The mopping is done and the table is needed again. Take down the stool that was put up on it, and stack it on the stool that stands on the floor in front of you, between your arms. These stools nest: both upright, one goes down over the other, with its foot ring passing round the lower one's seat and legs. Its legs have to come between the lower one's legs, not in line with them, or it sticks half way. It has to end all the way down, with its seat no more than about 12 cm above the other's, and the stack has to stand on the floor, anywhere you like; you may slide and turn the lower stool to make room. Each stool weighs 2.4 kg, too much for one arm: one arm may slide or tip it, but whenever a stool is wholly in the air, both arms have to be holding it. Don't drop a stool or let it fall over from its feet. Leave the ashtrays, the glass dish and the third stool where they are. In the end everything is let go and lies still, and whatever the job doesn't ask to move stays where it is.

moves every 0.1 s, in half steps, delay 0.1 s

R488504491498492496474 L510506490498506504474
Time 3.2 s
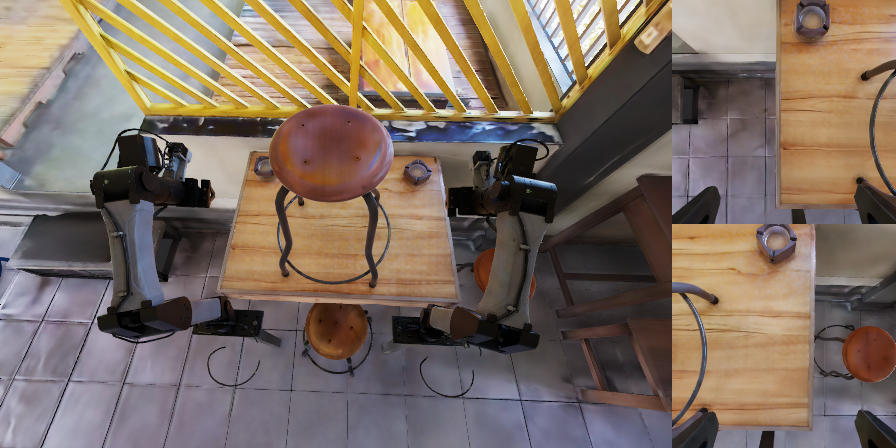C563 R583655343503587549600497499092 L407656350503587549600499496092

R475510479498486492474 L519512481496514508474
R458516462495474486487 L532522464495524512487
R446514446497464480500 L542522450495534516500
R441510435499458478500 L545522440495540520500
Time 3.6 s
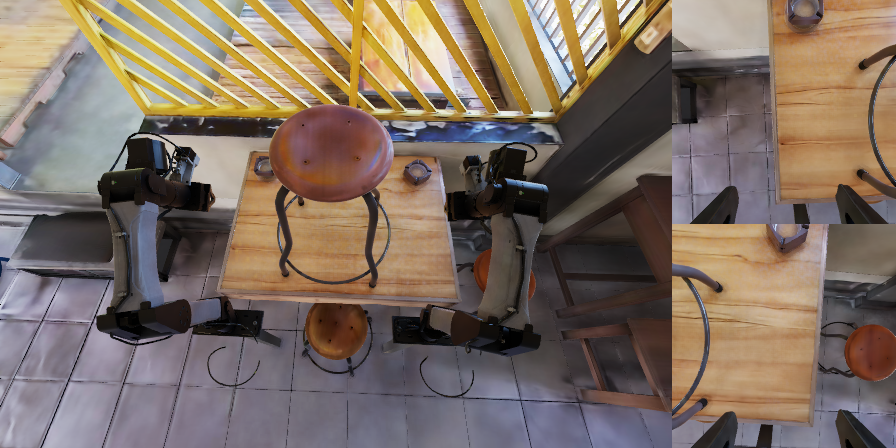C563 R579659340501589546600495507067 L410660348504589546599501489067

R445516428499454476500 L545524434493544522500
R449524426497454476500 L543534432491546522500
R453530426493452476500 L539540428487544523500
R457532428493452476500 L535542424487544523500
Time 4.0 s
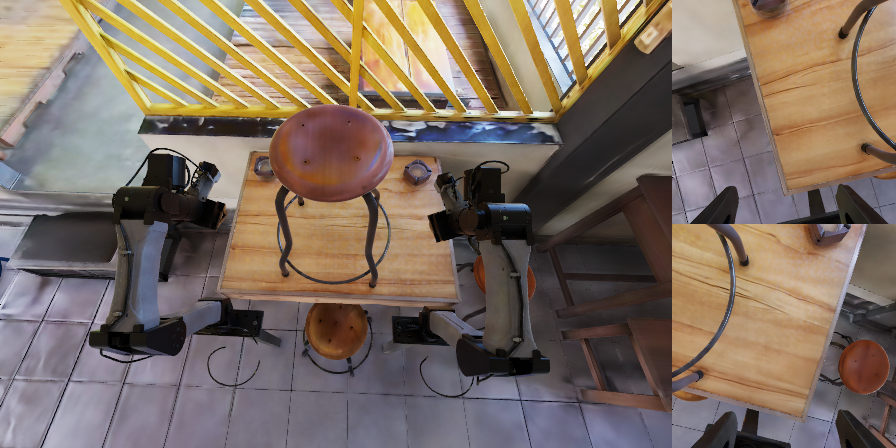C563 R568662331498589546594486531067 L419664340506590543594509467067

R463534428493454478500 L533542424487546521500
R467536427493454478500 L527544425487546521500
R471536429493454480500 L525546427485546521500
R473538433493452480500 L523546427485546519500
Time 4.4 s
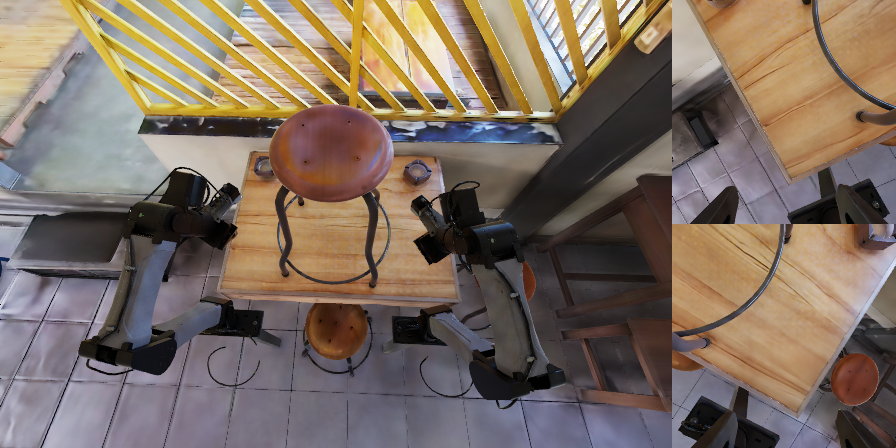C563 R560668321495591542581479555067 L426670331508592538582515445067

R475540435493452482500 L523548429485546519500
R475542437491452482500 L519548431485546517500
R475540441491454484500 L519550431487546517500
R475542443491454484500 L517550435487546517500
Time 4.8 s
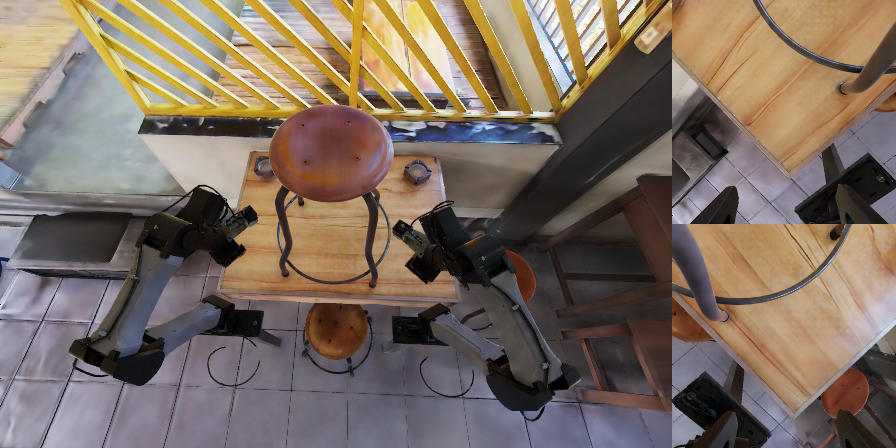C563 R553674312490593537561477575067 L432678322510595530565517426067

R476544447491454484500 L517550437487548517500
R476544449491454484500 L517550443487546515500
R474544451491454484500 L520552447487546515500
R470546453493454484500 L524554453489546515500
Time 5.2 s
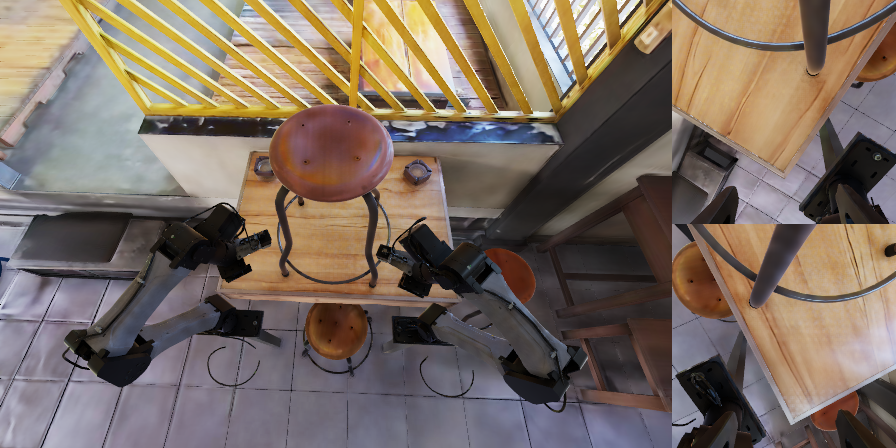C563 R547682304488595528537478590067 L437686314510597521543515411067

R466548455493454486500 L528552459491548512500
R464550458495454488500 L534554464494546508500
R458550460498456492500 L539556468494546508500
R456552458500456494500 L543558468494546506500
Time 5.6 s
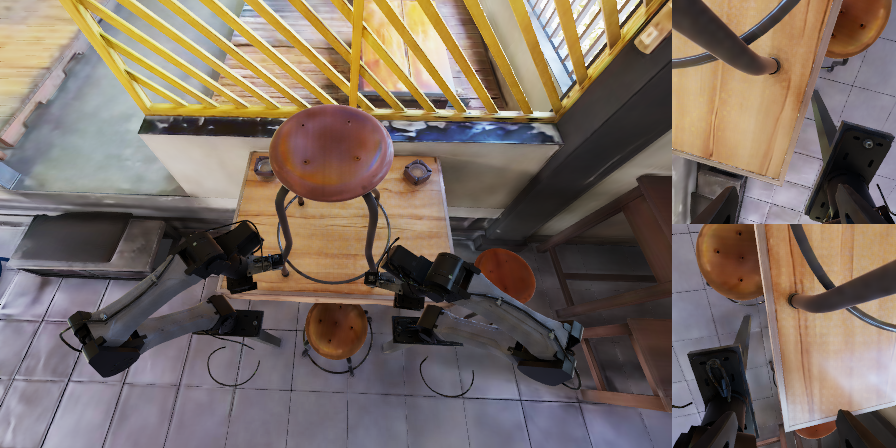C563 R542690295489597519509482598067 L442695306508599512518511402067

R454554456500456494500 L545558470496546506500
R454556454502456496500 L547562468496546506500
R454556454504458498500 L549562468496548506500
R467538471504474502500 L535542478498534502500
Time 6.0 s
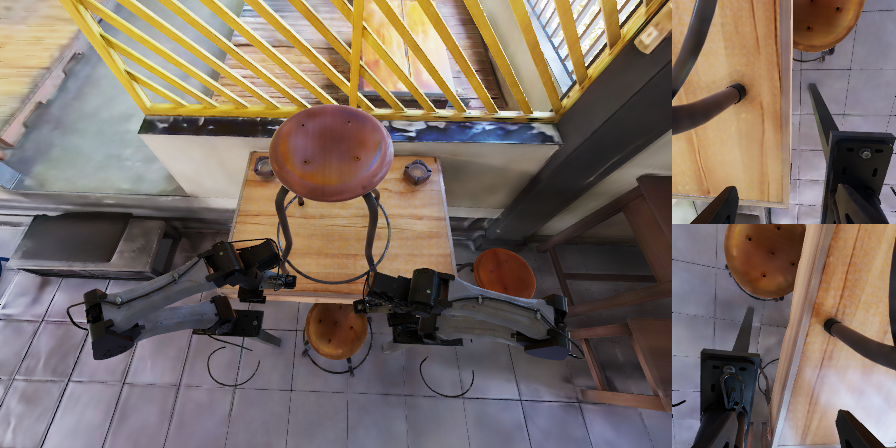C563 R536700287491599514480484597067 L448705301506600507493508401067

R467538471504476502500 L535544478498534502500
R464542466504472502500 L537550472500536502500
R472536467504474502500 L529542473498532504500
R472542465504474502500 L529548473498534504500
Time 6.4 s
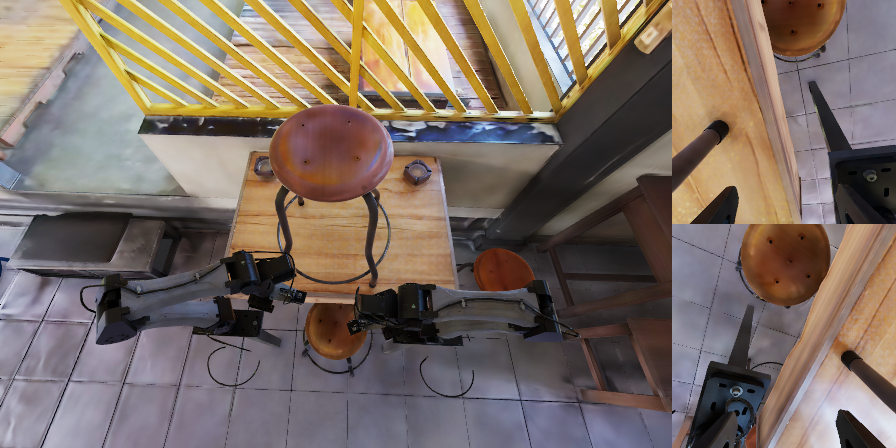C563 R532708280491599513462485591067 L454713297504600505474506404067

R470546461506470502500 L533552472500536502500
R474538467506474502500 L525546473500532504500
R474544465506472502500 L525552471500534504500
R472548461506468504500 L529554471502536502500
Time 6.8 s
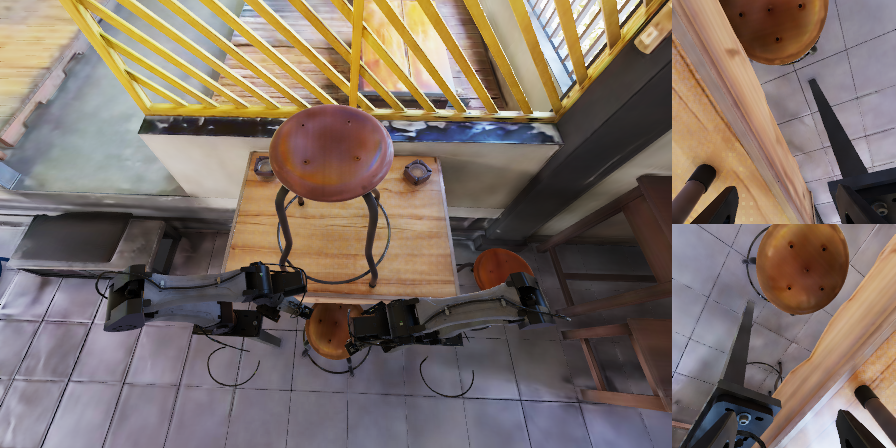C563 R530715274492599513447485583067 L459721293502600504458505409067

R478544465506472502500 L521548473502532504500
R478550465508468500500 L521554471502534504500
R476554463508464502500 L525558471504538502500
R481544471508470502500 L515550475504532504500
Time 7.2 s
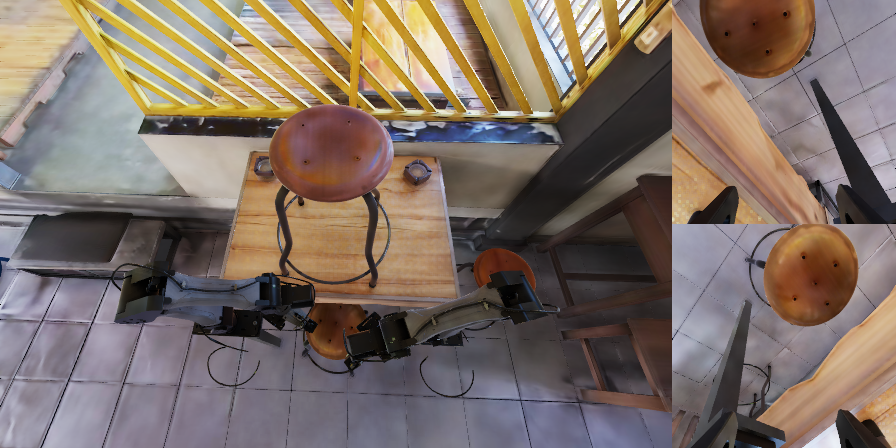C563 R527724267492599514432484572067 L464731287502600504442504419067

R485550471508466500500 L515556475504536504500
R481556469508462502500 L519562477506540502500
R487548475508468500500 L511552479506532502500
R489554474508464500500 L507558480506536502500
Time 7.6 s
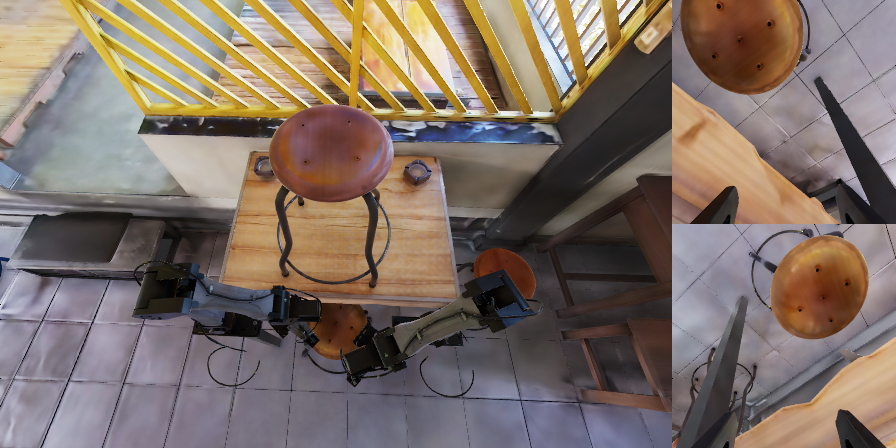C563 R527732263493599515422485560067 L466739283500600505430504429067

R483556473508460502500 L511562479508540500500
R487574469512452497500 L507578474508548504500
R489582470512448495500 L503582472510550506500
R485580473512446495500 L505578476510552504500
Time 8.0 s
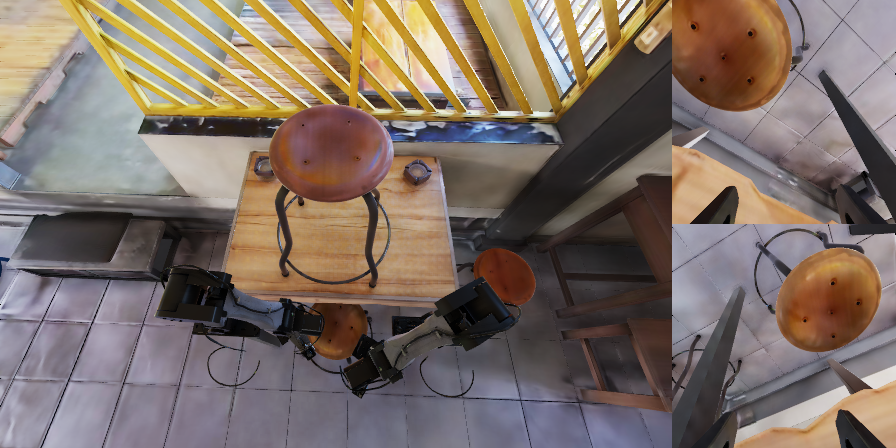C563 R527743259494598518411486543067 L466750279499600508417504444067

R483580473510446498500 L507576476510552502500
R483582475510446498500 L503578480510552502500
R487584477510444498500 L501578480508552504500
R487584481508444498500 L499578482508552504500
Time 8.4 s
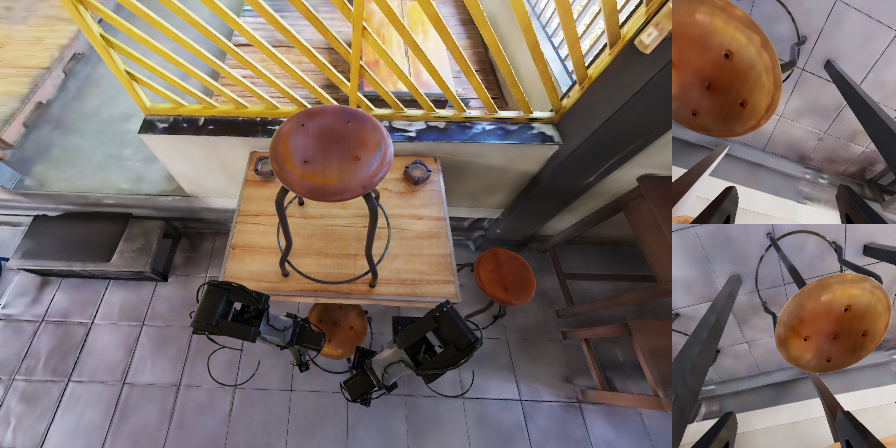C563 R527757255494597522402490518067 L467763274499599512406503467067

R487584483508444498500 L499576484508554504500
R485556487506460500500 L505550488506540500500
R485558485506458500500 L509552488506540500500
R479564481504456502500 L513558485506542500500
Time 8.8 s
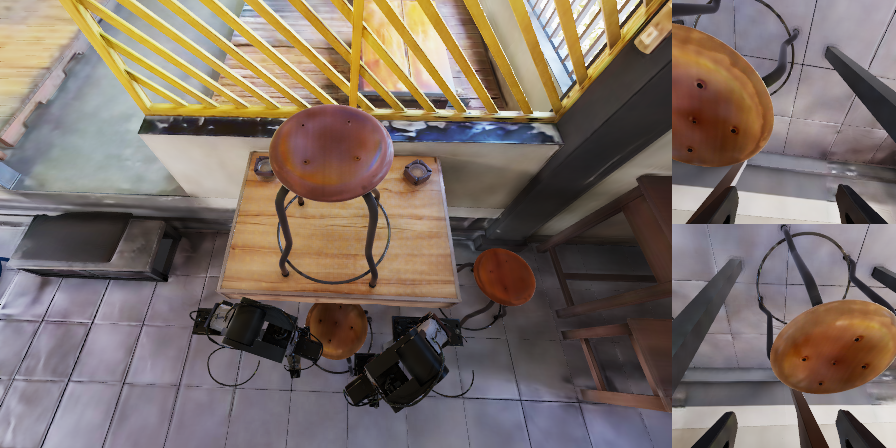C563 R528769255494597524400495495067 L465774272499599515401501489067

R483556485504462500500 L506550490508534502500
R490562490506460500500 L500554492508536504500
R485566487506456500500 L504560492508540504500
R487560489506462500500 L502554494508534504500
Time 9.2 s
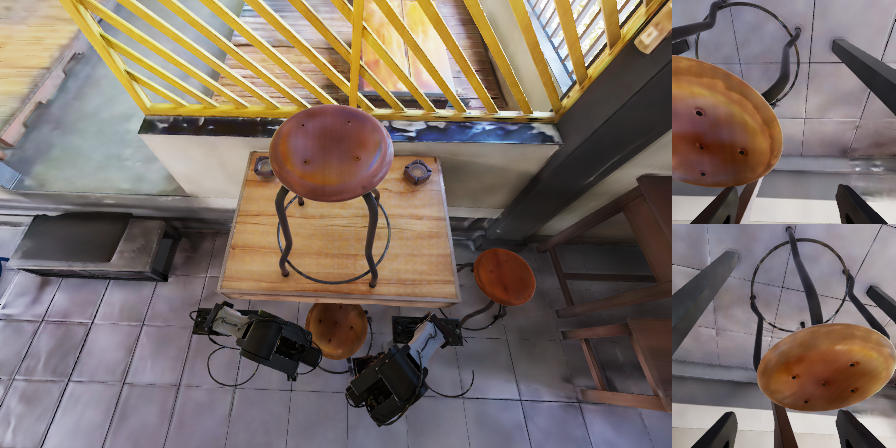C563 R527781253491597525403497475067 L466784270502598518400501508067

R492564492506460500500 L496560494508538504500
R490570494506458500500 L498564496508540504500
R492564496506462500500 L498560496508536504500
R494570500508460500500 L496564500508538504500
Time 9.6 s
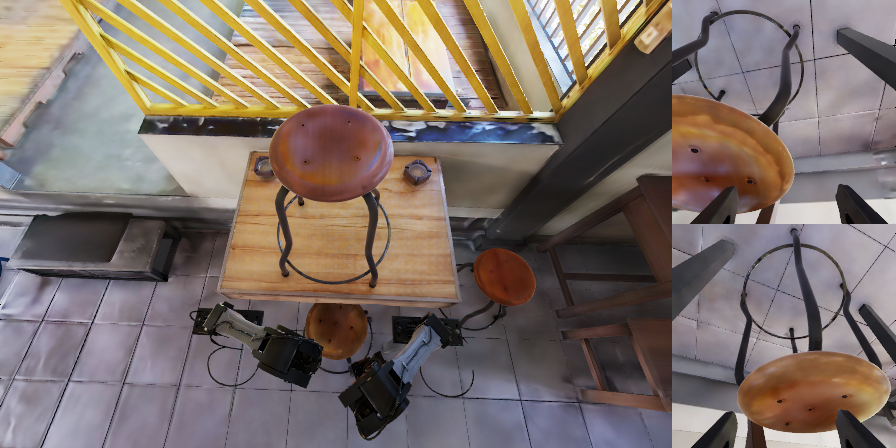C563 R527792253489596525409500458067 L466794268504598520403499524067

R492572498506456502500 L496566500510540504500
R496570500508460500500 L494566502510536504500
R498570504508460500500 L492566504510536504500
R492562502506464502500 L496560506510532502500
